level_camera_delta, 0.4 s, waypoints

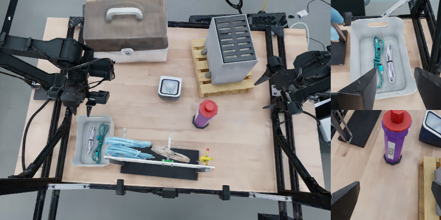R 301 686 240, -64 76 -15, -23 0 97, 77. L -283 753 201, -12 75 -65, -99 -5 12, 41. Camera 942, 0 96 27, 100 0 0

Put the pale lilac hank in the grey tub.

R500499500499501500501 L501500499500498501501
